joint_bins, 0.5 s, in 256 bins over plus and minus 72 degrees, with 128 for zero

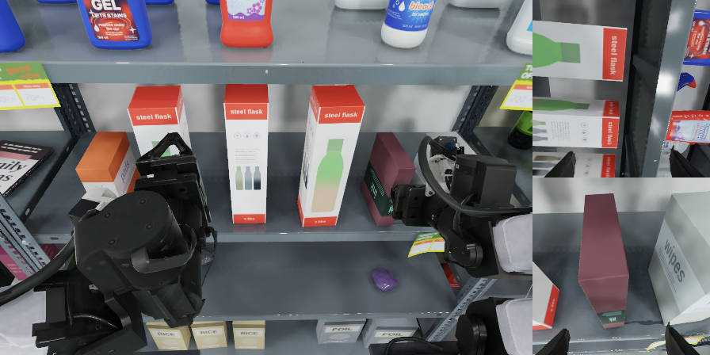R joints -5 70 5 36 -1 0, 300 -252 -241, 88 -5 -48, -6 -100 0, 70. L joints -67 32 3 35 -72 -87, 212 143 -85, 99 10 4, -4 6 100, 70. Camera -127 48 200, 73 -4 -68, -4 -100 2

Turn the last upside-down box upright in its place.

127 129 129 127 126 128 192 128 128 128 128 128 128 192
